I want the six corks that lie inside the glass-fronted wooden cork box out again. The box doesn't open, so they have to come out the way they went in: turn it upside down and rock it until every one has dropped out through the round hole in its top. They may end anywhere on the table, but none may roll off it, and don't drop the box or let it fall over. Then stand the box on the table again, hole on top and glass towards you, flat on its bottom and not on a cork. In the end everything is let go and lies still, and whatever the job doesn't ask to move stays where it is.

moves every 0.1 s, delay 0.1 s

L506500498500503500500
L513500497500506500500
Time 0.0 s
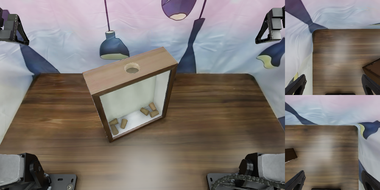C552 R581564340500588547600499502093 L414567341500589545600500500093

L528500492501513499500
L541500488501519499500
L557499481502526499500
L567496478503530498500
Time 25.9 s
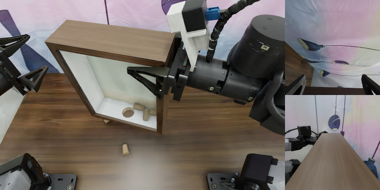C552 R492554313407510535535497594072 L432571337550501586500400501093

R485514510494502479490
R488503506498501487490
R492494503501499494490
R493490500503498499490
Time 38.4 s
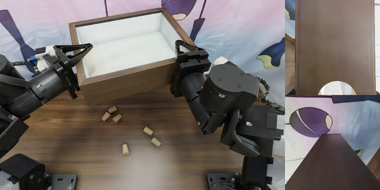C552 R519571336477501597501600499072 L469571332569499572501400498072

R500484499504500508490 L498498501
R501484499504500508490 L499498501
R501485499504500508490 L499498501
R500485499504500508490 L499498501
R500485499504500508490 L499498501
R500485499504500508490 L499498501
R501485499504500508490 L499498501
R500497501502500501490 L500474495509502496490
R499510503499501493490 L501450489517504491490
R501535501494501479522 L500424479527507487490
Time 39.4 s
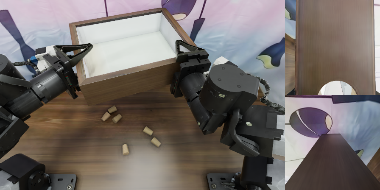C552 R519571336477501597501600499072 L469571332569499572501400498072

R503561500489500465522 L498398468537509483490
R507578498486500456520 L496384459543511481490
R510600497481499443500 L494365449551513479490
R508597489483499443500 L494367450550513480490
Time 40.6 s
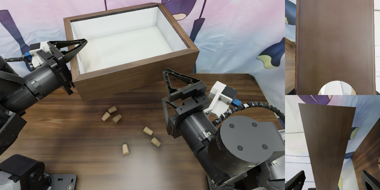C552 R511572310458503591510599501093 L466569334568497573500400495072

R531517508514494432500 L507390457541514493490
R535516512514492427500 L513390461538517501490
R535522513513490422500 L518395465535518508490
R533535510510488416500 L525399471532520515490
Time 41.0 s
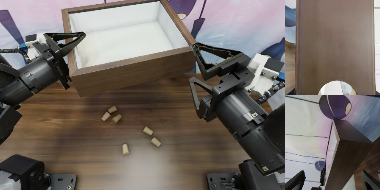C552 R525555312459499591521597510093 L466563334571498571505400492072

R529547507507487411500 L530406476529522519490
R526559504502487410500 L535413481527522521490
R525566503497487410500 L540419483526523520490
R520574502490487412500 L543425484525524519490
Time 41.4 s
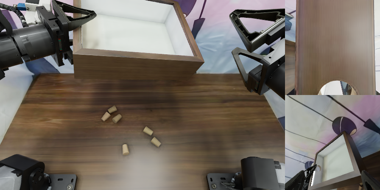C552 R539543316460503591552583520093 L472554338576519563532406490072

R516580502484486414500 L544428488525524517490
R512586505476486416500 L544431491526524516490
R511591506469486419500 L546433494526524514490
R514593508461485425500 L547437494527526512490
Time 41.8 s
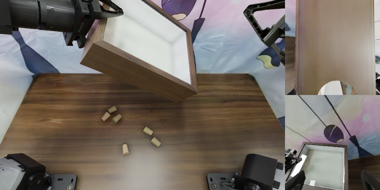C552 R548540319467519593582554518093 L483554341573547549562423483072

R517593508455485431500 L549440494526527510490
R527593512449486440500 L549445492527529508490
R531592511444486449500 L550449492526530507490
R540588510443487461500 L549452491527531505490
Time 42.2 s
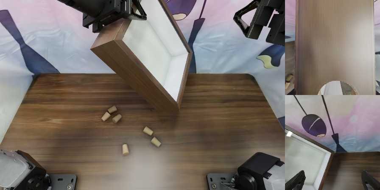C552 R554545329485547587598519507093 L494555343563567540578449463072

R543583507443488472500 L549455491526532504490
R549574500448490483500 L548458491527534502490
R549566494452491491500 L547459491527535500490
R539556485460491496500 L545462491527537499490
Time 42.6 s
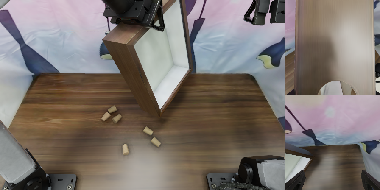C552 R571551344503569573600501495093 L504559344554578533574475437072

R526552482464491500500 L543463491526538498490
R508556476465489501500 L538476492523538500490
R497559473465488502500 L533489493520537503490
R492562471465489502500 L526499493516534505490
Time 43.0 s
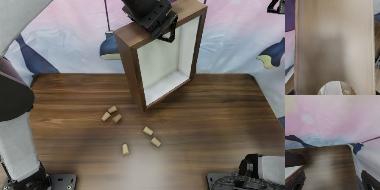C552 R583549347507570571600498492093 L511564345548583528553498415072

R493562471465490502500 L521504493512530506490
R494562471466491502500 L516501493508524503490
R494562472466491502500 L512497493505518500490
R494558471467492502500 L513482492504513493490
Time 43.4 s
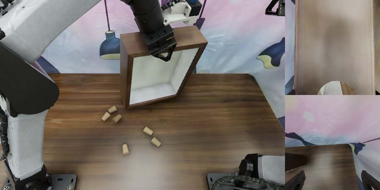C552 R582551348505573568600498495093 L512578346534592521529511405072

R494550470471493502500 L515472491504509489490
R494537468477495502500 L517470490503507487490
R494525468482497502500 L517470490502505486490
R494517472485498502500 L517470490502505486490
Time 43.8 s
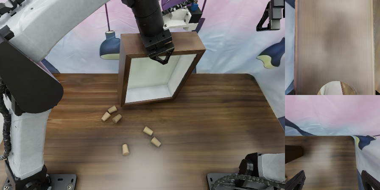C552 R582561347502582557600498500093 L512579347531593520523513404072

R495512476488499502500 L517471490502505486490
R496510480490500502500 L516471490502504487490
R497507484493501501500 L515473491502504487490
R498504489495501501500 L512476493501503489490
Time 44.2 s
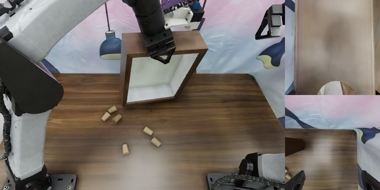C552 R581563343500587550600499502093 L513578346534592520522513403072

R499502492497501501500 L508480495501502491490
R500500496 L503483497502501493490
R500499498 L500488498502500496490
R500498500 L499493499
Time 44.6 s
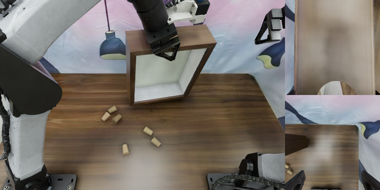C552 R581565340499589546600500502093 L516573344541589520520512403072

R500497501
R500497501 L501507502
R500497501 L502509503
R500498501 L502509503
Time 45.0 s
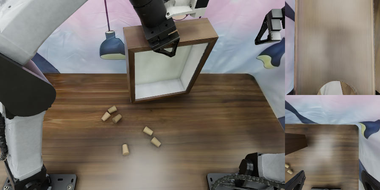C552 R581565340499589546600500502093 L515570344543588521520513403072

R500498501 L502509503
R501498501 L502508503
R501498501 L502507502
R501499501 L502506502
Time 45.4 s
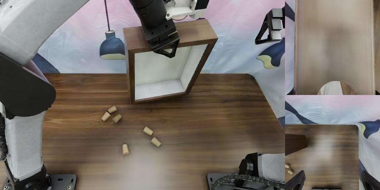C552 R581565340499589546600500502093 L515571344543588521520513403072

L502506502
L501506502
L501505502
L501505502
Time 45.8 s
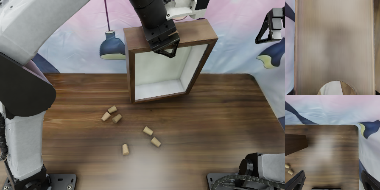C552 R581564340499589547600500502093 L516571344543588521520513403072

L500504501
hold
hold
L499498500
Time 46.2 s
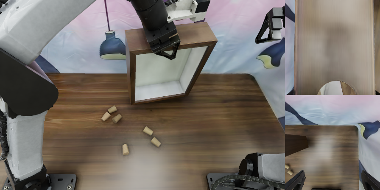C552 R581564340499588547600500502093 L516573344542588520520512403072

L499498500
L498501501497500499490
L498505501495501498490
L497513504490501497490
L496521508485501497490
L495527511485501497490
L496529510486502498490
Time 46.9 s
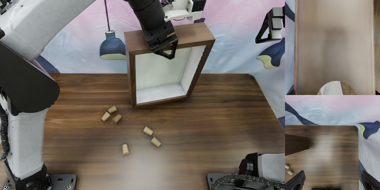C552 R581564340499588547600500502093 L515576346545588514522505402072

L497522502490503498490
L500516495493503498490
L500517488492504500490
L494523483490503504490
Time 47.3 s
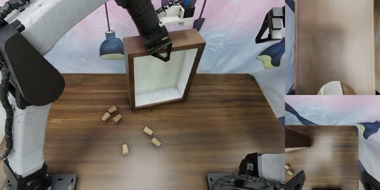C552 R581564340499588547600500502093 L514582352545589510524499403072

L482536476485502511490
L475551472480501517490
L471558469478501521490
L467565466475501525490
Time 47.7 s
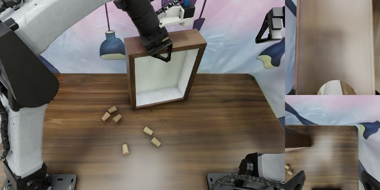C552 R581564340499588547600500502093 L515583352547588512523501403072

L468564467474500524522
L468563468474500524522
L468563468474500524520
L470555471477501522500
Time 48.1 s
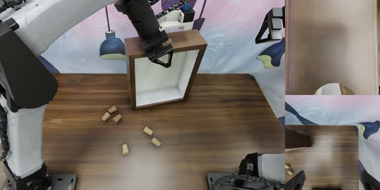C552 R581564340499588547600500502093 L514585350545589510523499403092

L467549471478501522500
L464543470479501521500
L459528471482501519500
L454513471484501517500
L449492475490501510500
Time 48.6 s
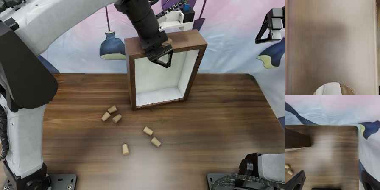C552 R581564340499588547600500502093 L513585350545589509522499402092

L449470481498502502500
L447456484504502493500
L446454484506504487500
L454465486505504488500
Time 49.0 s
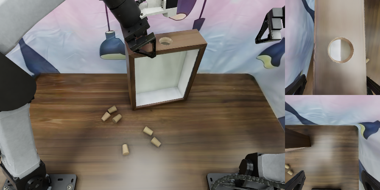C552 R581564340499588547600500502093 L501573350550585515523504403092

L465475492505503490500
L482494490500504496500
L492511486494504501500
L496519484490504503500
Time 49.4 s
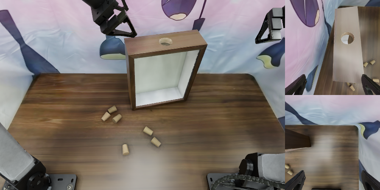C552 R581564340499588547600500502093 L491559353562573528524516404093

L495521483488503505500
L494521482488502505500
L494521482488502505500
L493521483488502505500
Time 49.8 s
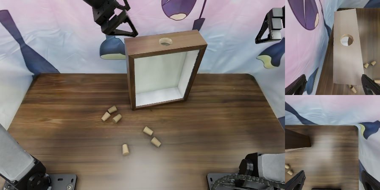C552 R581564340499588547600500502093 L492560353563573527522517404093

L493517484489501505500
L494513486491501504500
L495511490492500504500
L497508493495500503500
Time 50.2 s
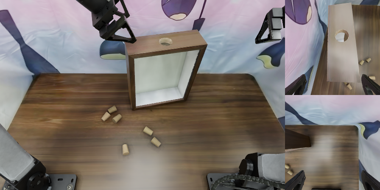C552 R581564340499588547600500502093 L491562350562576522521511403093

L498506496496500502500
L499503500
L500502502
L501500503
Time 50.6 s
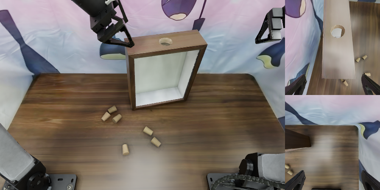C552 R581564340499588547600500502093 L490564348560578518520507402093

L501497502
L501495502
L501496501
L500497501
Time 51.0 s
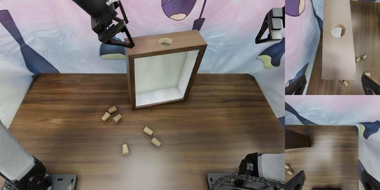C552 R581564340499588547600500502093 L490565348560578518520507402093

hold
hold
hold
hold
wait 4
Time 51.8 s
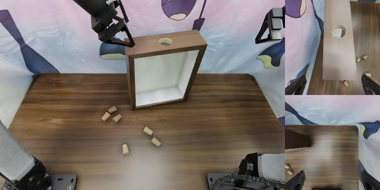C552 R581564340499588547600500502093 L490564348560578518520507402093

hold
hold
hold
hold
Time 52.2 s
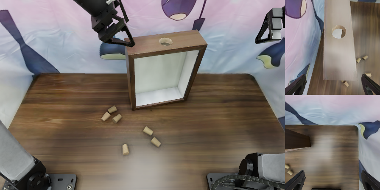C552 R581564340499588547600500502093 L490564348560578518520508402093

hold
hold
hold
hold
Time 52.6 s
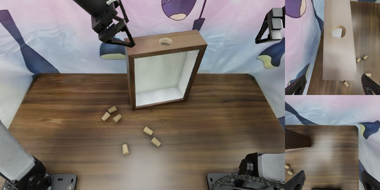C552 R581564340499588547600500502093 L490565348560578518520507402093

done
